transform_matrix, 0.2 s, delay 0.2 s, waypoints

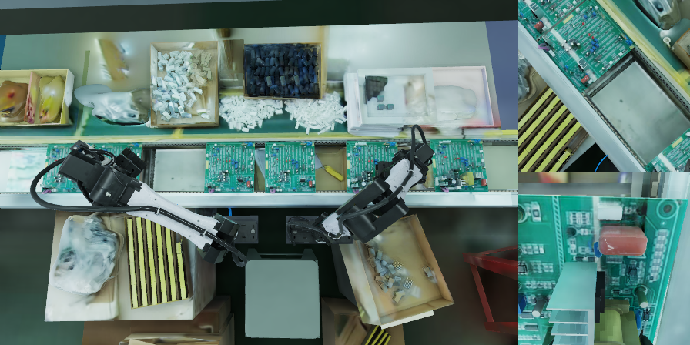R 169 -359 148, 1 2 -100, -100 3 -1, 43. L 145 402 442, 32 39 -86, 76 -65 -2, 92. Camera -11 -2 1234, 19 5 -98, 0 -100 -5
right matrix: -0.033 -0.999 0.007 0.169 -0.999 0.033 0.020 -0.359 -0.020 -0.006 -1.000 0.148; gripper: 0.043
left matrix: 0.568 0.759 0.319 0.145 0.649 -0.651 0.394 0.402 0.507 -0.017 -0.862 0.442; gripper: 0.092

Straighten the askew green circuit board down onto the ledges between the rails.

right matrix: -0.007 -0.999 0.042 0.181 -1.000 0.008 0.024 -0.365 -0.024 -0.042 -0.999 0.156; gripper: 0.000
left matrix: 0.572 0.755 0.321 0.144 0.645 -0.656 0.393 0.402 0.507 -0.017 -0.862 0.442
